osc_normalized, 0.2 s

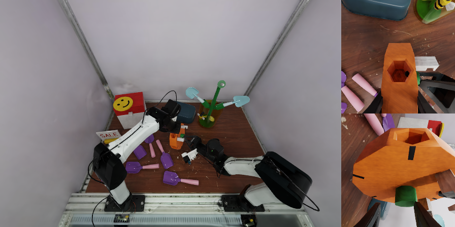R 307 -31 125, 66 71 -25, 7 28 96, 46. L 339 39 190, 30 -33 -90, -31 -92 24, 42. Camera -49 63 800, 64 1 -77, 0 -100 -1

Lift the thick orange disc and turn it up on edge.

[0.025, 0.030, -0.007, 0.000, -0.003, -0.011, 0.00, -0.001, -0.005, 0.007, -0.004, -0.004, 0.004, 1.00]
